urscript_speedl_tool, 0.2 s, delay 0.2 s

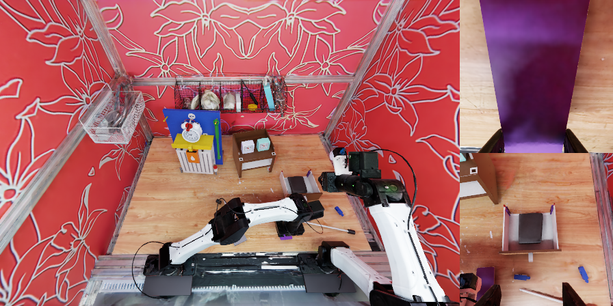R 364 593 386, -3 77 64, 100 1 3, 55. L 230 827 269, 1 100 -2, 100 -1 10, 51. Camera 862, -1 75 66, 100 1 0

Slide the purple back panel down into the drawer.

speedl(in_tool([0.024, -0.074, 0.035, 0.36, -0.23, 0.04]), a=5) # right
rq_move(118) # right
speedl(in_tool([0.070, -0.026, -0.114, -0.32, -0.06, -0.07]), a=5) # left
rq_move(225) # left
